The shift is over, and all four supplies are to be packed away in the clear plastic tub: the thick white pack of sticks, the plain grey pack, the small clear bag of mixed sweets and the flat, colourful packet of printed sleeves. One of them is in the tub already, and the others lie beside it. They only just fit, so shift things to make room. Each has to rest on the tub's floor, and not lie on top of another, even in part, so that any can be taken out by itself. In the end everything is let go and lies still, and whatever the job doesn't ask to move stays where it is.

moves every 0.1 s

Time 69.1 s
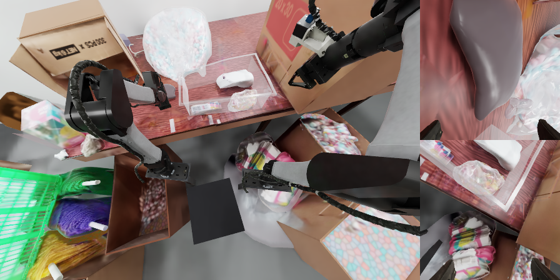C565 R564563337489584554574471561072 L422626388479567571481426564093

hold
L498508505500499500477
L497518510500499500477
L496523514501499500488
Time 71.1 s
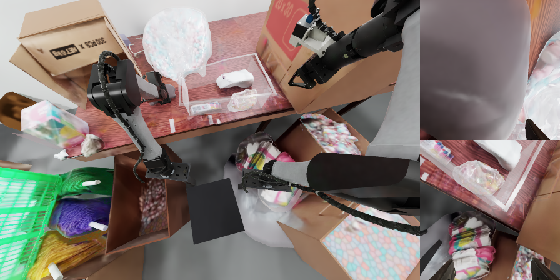C565 R564563337489584554574471561072 L417636403479566572479425563070

L499504504
L499504503
L499504503
L499504503
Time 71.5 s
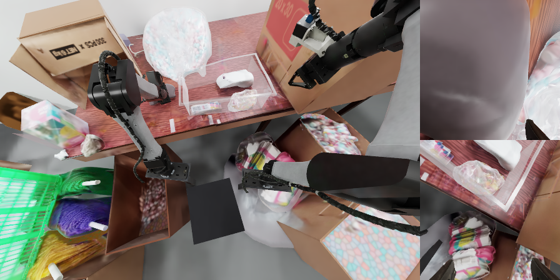C565 R564563337489584554574471561072 L417636404479566572479425563070

L500504502
L500504500
L500504499
L500504499
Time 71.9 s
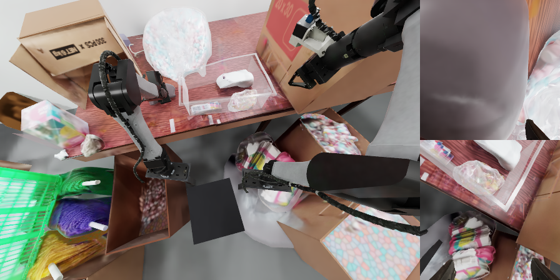C565 R564563337489584554574471561072 L417636404479566572480425563070

L500504499499500501460
L500504499499500500460
L499499501500500501460
L500500500500500501460
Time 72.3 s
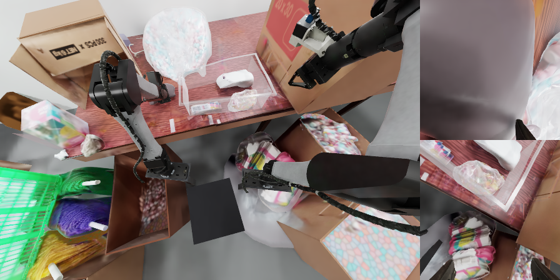C565 R564563337489584554574471561072 L417637404479567571480426564051

L500500500500500501460
L500500500500500501460
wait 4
L500486499
L500471499
L500454499501500500490
